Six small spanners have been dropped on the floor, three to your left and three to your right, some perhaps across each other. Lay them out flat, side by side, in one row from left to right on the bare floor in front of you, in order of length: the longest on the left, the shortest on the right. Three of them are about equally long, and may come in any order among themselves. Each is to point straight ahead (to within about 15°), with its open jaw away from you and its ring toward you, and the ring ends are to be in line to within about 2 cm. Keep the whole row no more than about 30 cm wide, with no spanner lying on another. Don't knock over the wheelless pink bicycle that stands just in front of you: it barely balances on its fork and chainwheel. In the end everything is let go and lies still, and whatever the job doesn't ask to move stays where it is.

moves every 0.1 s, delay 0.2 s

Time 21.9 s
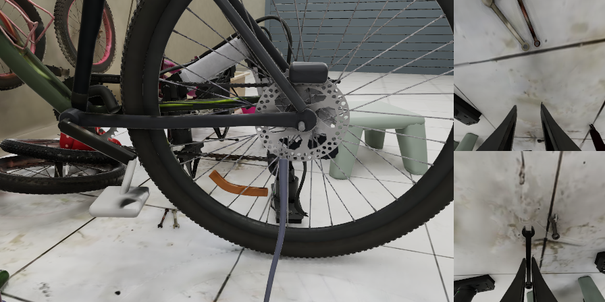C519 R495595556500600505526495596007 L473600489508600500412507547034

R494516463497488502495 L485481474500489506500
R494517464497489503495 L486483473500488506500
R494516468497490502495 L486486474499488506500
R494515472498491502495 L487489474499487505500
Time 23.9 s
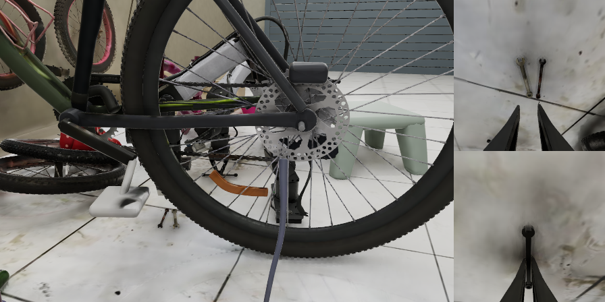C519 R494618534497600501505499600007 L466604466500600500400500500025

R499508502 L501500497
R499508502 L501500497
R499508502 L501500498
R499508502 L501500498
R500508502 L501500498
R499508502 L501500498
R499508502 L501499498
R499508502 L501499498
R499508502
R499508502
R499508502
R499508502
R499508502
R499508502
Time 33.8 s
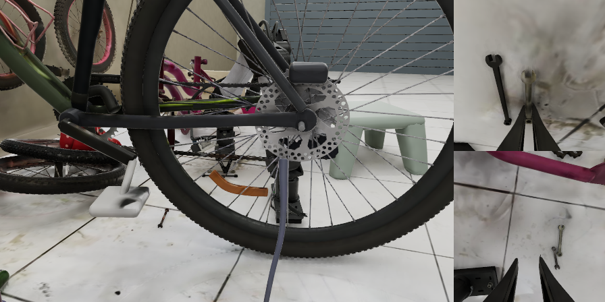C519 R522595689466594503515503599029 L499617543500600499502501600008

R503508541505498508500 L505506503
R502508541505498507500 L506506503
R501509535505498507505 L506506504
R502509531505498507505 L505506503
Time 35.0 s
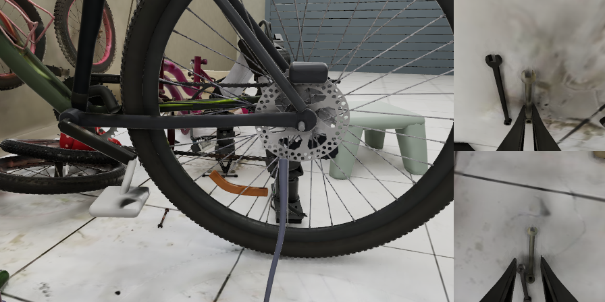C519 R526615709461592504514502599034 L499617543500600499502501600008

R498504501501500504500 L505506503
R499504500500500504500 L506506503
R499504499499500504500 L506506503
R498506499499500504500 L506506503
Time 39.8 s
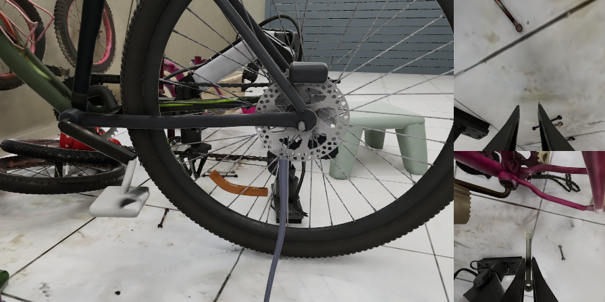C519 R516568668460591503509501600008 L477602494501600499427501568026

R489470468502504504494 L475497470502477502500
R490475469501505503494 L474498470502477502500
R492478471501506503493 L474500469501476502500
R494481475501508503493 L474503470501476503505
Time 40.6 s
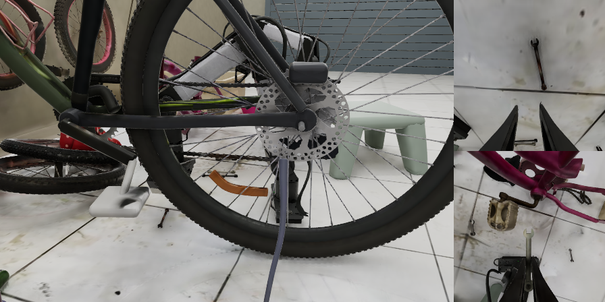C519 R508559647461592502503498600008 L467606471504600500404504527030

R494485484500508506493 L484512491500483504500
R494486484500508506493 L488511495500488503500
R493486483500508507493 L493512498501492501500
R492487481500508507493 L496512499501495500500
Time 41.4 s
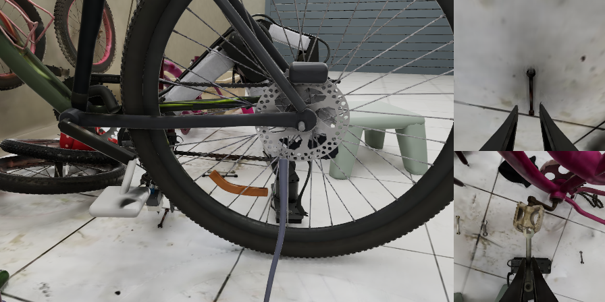C519 R505559629462592503500497600008 L461614465501600500400501506030

R486498468498509506493 L500510502
R490496480498509506493 L501508502
R491499480498508505493 L500508502
R490501475497507505493 L500509501
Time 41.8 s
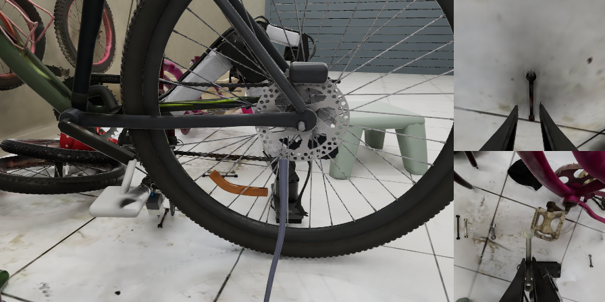C519 R502561618461592504501496600008 L462616465501600500400501506030

R492500481498505505493 L500508501
R493505480498505503493 L501506502
R492508476499504504493 L501506502
R492515470499503502493 L501506502
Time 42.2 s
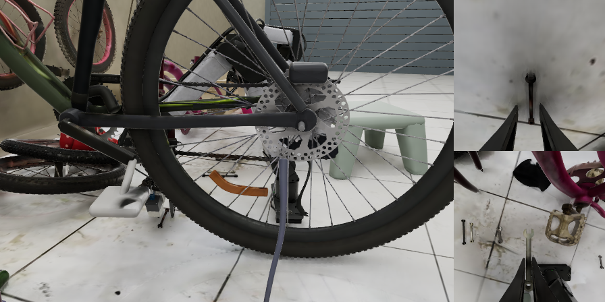C519 R500563609460592505504497600008 L461617465500600500400500506030

R494518470500503502493 L501506502
R495518471499503502493 L501506502
R495519471499503502493 L501506502
R495522473499503502493 L501506502
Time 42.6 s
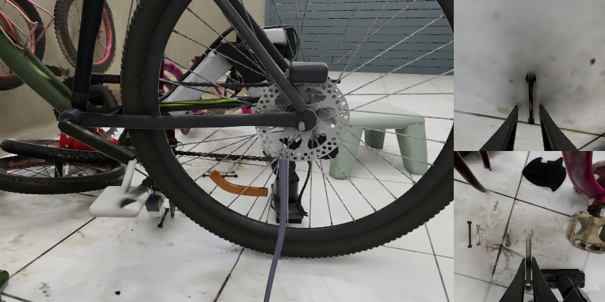C519 R498570597459591504503497600008 L461617465500600500400500506030

R496523474500503502493 L501506502
R498524475500503502493 L501506502
R498525475500503502493 L501506502
R498527476500502502493 L501506502
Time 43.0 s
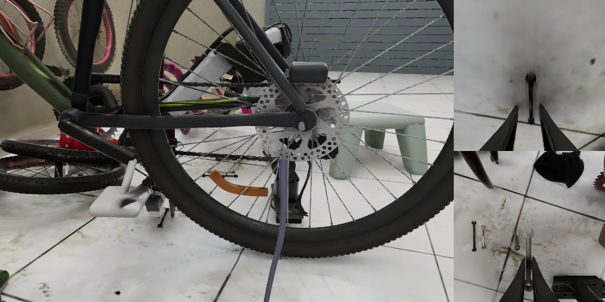C519 R497578587459591503503498600008 L461617465500600500400500506030

R498527477 L501506502
R499528479 L501506502
R499529479 L501506502
R499530481 L501506502
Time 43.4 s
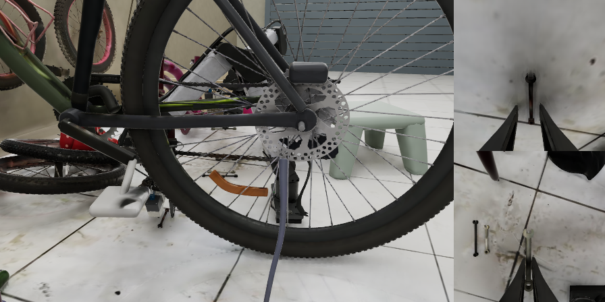C519 R497590576459591503503498600008 L461617465500600500400500506030

R499531482 L501506502
R499529486500501502493 L501506502
R499526488 L501506502
R499521493 L501506502
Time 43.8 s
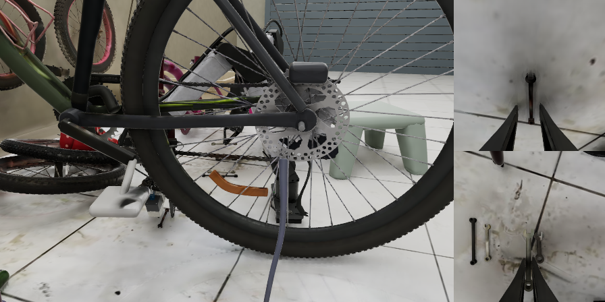C519 R498602568459591503503498600008 L461617465500600500400500506030

R498519495 L501506502
R498515498 L501506502
R497513499 L501506502
R497510500 L501506502
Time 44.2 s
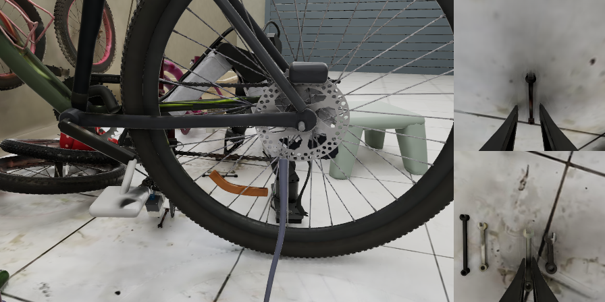C519 R498610565459591503503499600008 L461617465500600500400500506030

R497508500 L501506502
R498506501 L501506502
R497505501 L501506502
R497505501 L501506502
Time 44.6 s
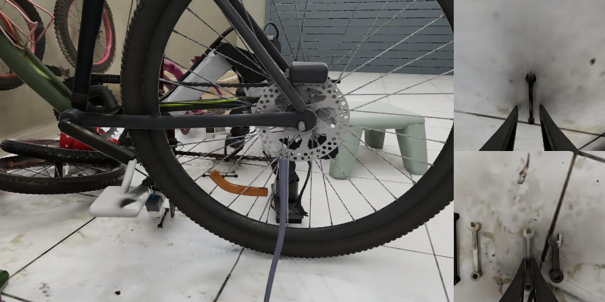C519 R498615565459591503503498600008 L461617465500600500400500506030

R497505501 L501506502
R497505501 L501506502
R498506502 L501506502
R499506503 L501506502
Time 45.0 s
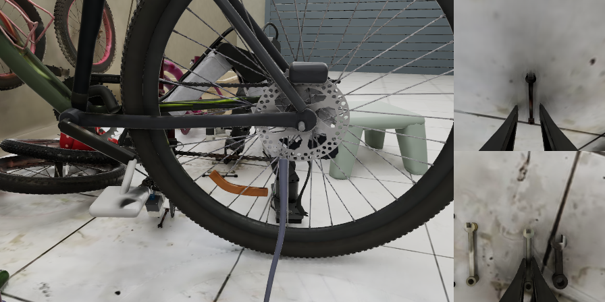C519 R498617564458591502503499600008 L461617465500600500400500506030

R500505504 L501506502
R500505504 L501506502
R501506504 L501506502
R501506504 L501506502
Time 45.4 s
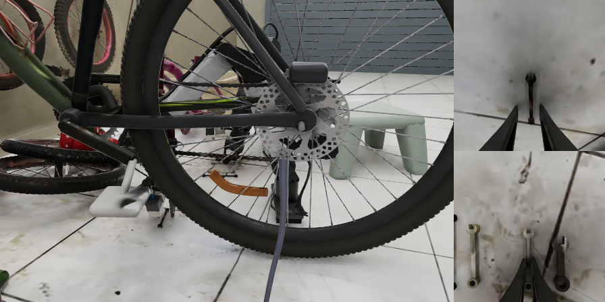C519 R497617564457590502504500600008 L461617465500600500400500506030

R501505504 L501506502
R501505504 L501506502
R501505504 L501506502
R501506504 L501506502
R501506504 L501506502
R498497501500500500514 L501504502
R496490498499499501500 L501503502
R496487497499499501506 L501503502501498499469
R496485497 L501503502501498499469
R496470498498499501507 L501503502501498499491
R496456499497499502509 L501502502501498499495
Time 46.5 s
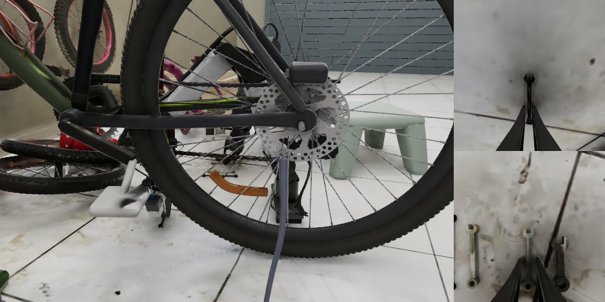C519 R497617564457590502504499600018 L461617465500600500400500506007

R493451494494500503505 L501502502501498499495
R491446496491500504500 L498498501501498500495
R493447506492501503500 L495495501501498502495
R495447514493501503500 L492492500500498503495
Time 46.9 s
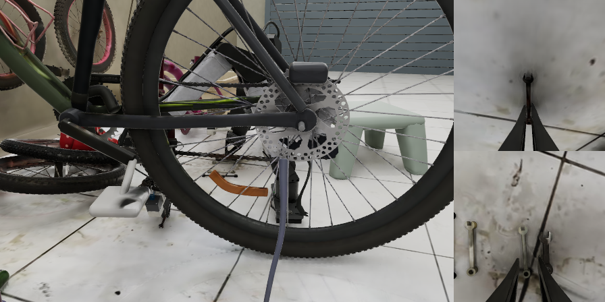C519 R499612568459591507503494600026 L461617465500600500400500505006

R494457508492501503500 L492491500500498503495
R496454518492503502500 L492476502500498504495
R499449533493506501500 L492460503500499504495
R499446538490509501500 L492453513500501506495
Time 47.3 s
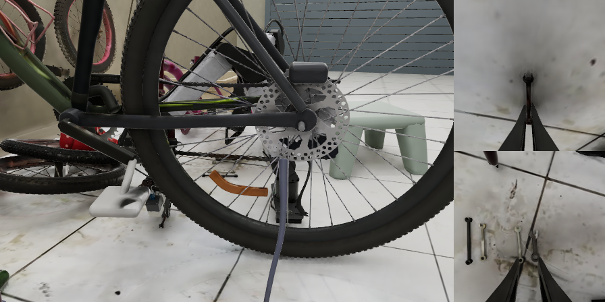C519 R499599573457590504505498600026 L462617465501600500400501505006

R499450534487511501500 L490451522499503510495
R501460531487514499500 L497462533500507509494
R502464529487517498500 L501473539500510507494
R502464528485520499500 L508482540500513505494
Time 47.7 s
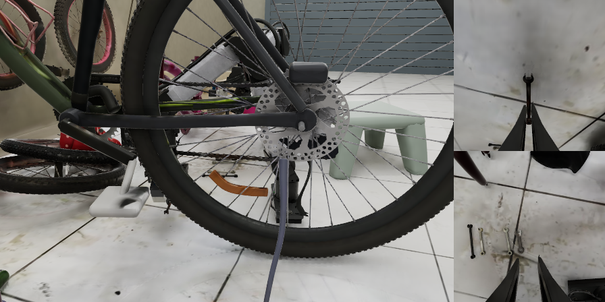C519 R500586586458591504515502599026 L464608469503600500400503507006

R501461526484522500500 L515488541500516502494
R501460527483523500500 L517490540500517502494
R501460527483523500500 L516491540500519503494
R502462528483523500500 L516491539500520503494
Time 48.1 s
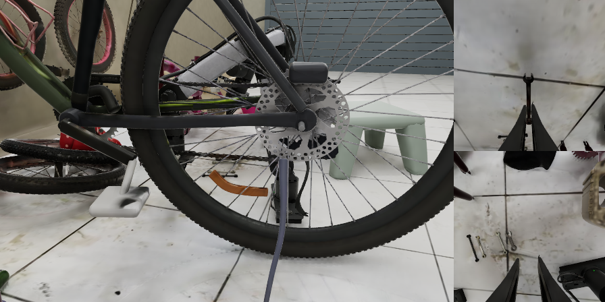C519 R501580597463593506532507594026 L467604480500600500402500520006

R502463529484523501500 L516492539500521502494
R503466530484523501500 L516492539500521502494
R504467531485523500500 L517493539500521502494
R505470532485523500500 L517493539500521502494
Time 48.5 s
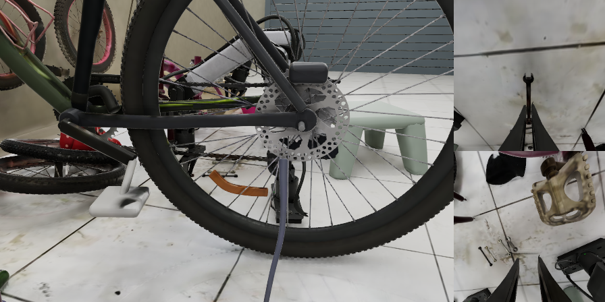C519 R502571610468594505559516579026 L473603495501600499410501543006

R505473532486522501500 L517493539501521502494
R507479530486521501500 L517494539501521502494
R508482529487520501500 L518494539501521502494
R509487526488518501500 L518495539501521502494
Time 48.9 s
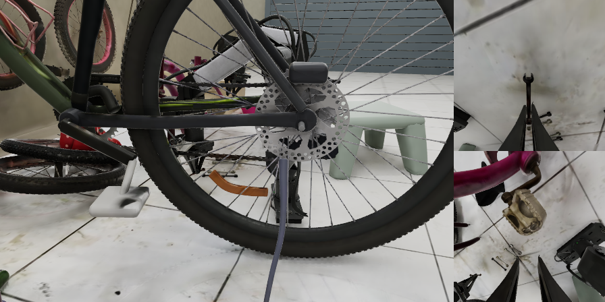C519 R503565623473596505581520555026 L479603508501600499422501562006

R508489524489518502500 L518496539501521502494
R509493524490517502500 L516496540501521502494
R510497524491518501500 L515497541501521501494
R512502525492517500500 L513498543501521501494
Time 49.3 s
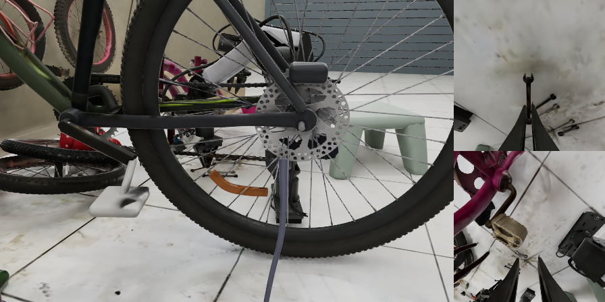C519 R505565634478597502594521528026 L486603520501600499438502578006

R514507525493518499500 L511496545502521502494
R515512525493518498500 L512497546503521502494
R515514526493518498500 L512497546503521502494
R514516527494518498505 L513499545503522501494
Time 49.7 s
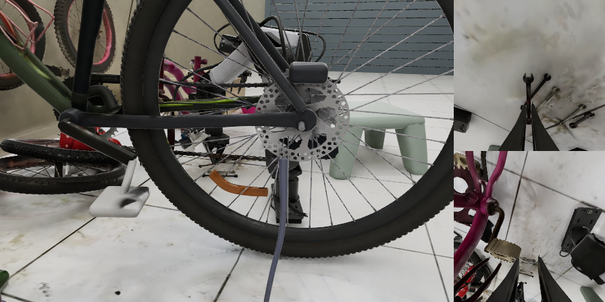C519 R508567646481598501598519500026 L492605532502600497457503590006

R512516528494518499505 L513501545503522501494
R512517528495517500500 L511503541503522501494
R513518528496518500500 L510505538504521501494
R514518528497518500500 L506507532504519501494
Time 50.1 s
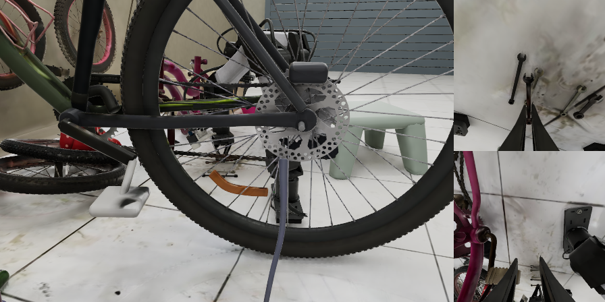C519 R513574657487599500595513473031 L497607543502600496478505598006

R514518528497518500500 L505508528504517501494
R515518528497519499500 L503508522504513501494
R516518528497519499500 L502507519504510501494
R517517528497521499500 L502505516504507501494
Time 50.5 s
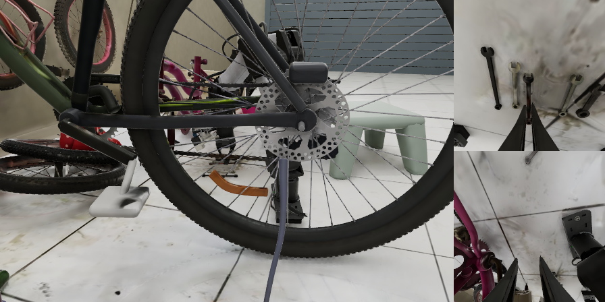C519 R518581667489599499586509450031 L500612550502600496496504600006

R517517528498522499500 L502506512503505500494
R518517529498523498500 L503506510502504500494
R520517529499524497500 L504507507501503499494
R522518529499525497500 L505507506
